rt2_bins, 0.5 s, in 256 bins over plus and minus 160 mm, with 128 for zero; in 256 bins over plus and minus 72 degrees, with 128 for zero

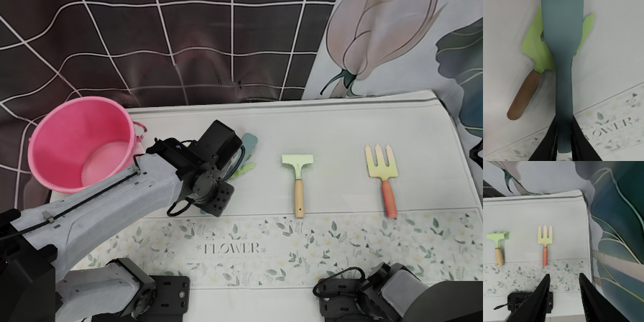R 215 -378 226, 42 0 -91, 0 -100 0, 44. L 193 90 42, 11 -6 -99, -48 -88 0, 18. Camera -3 0 700, 40 4 -92, 2 -100 -4

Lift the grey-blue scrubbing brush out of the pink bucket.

0 128 128 128 128 128 128 133 133 125 166 126 126 128 255
